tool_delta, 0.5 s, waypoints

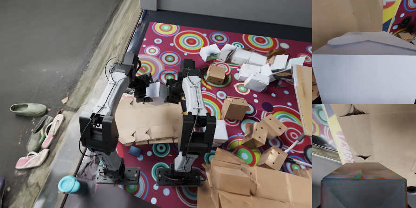R 66 696 476, -44 86 25, -4 26 -96, 69. L -11 664 473, 58 79 19, 5 -27 96, 90. Camera 1067, 2 85 52, 100 -2 0

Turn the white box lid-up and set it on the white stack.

R500500500500500500497 L500500500500500500488
